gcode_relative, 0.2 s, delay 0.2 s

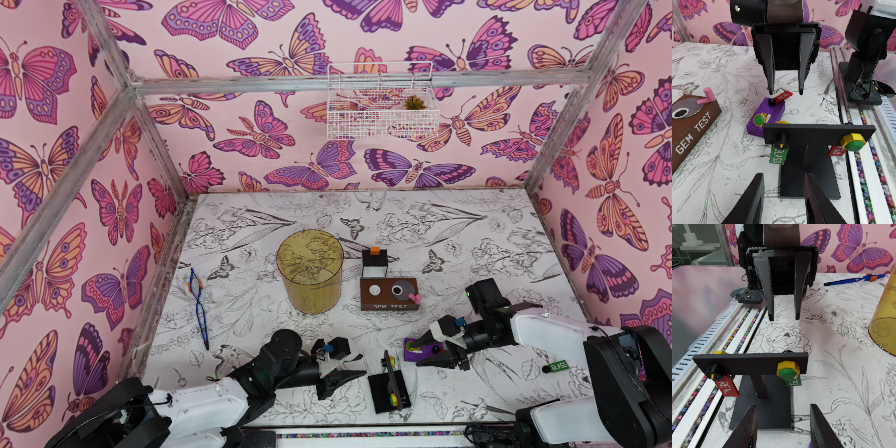R 158 -99 116, -17 94 -29, 99 17 -3, 35. L 137 30 118, 17 -93 -31, -98 -18 0, 29. Camera -117 66 887, 64 0 -77, -2 -100 -2

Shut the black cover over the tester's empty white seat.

T1 G91 G1 X-0.7 Y0.1 Z-0.1 A0.1 B0.0 C0.2 S36.3
T2 G91 G1 X0.0 Y0.0 Z0.0 A0.0 B0.0 C0.0 S30.1
